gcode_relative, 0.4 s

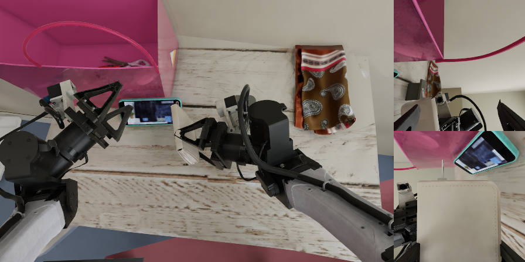R 301 43 137, 21 90 -37, -9 -36 -93, 80. L 349 175 223, 77 -64 3, -5 -2 100, 91. Camera 103 16 701, 37 2 -93, 5 -100 0

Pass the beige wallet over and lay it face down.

T1 G91 G1 X3.1 Y-14.3 Z-15.4 A-16.0 B-3.0 C-0.9 S63.2
T2 G91 G1 X1.9 Y4.4 Z2.1 A-0.2 B-0.3 C0.8 S91.8
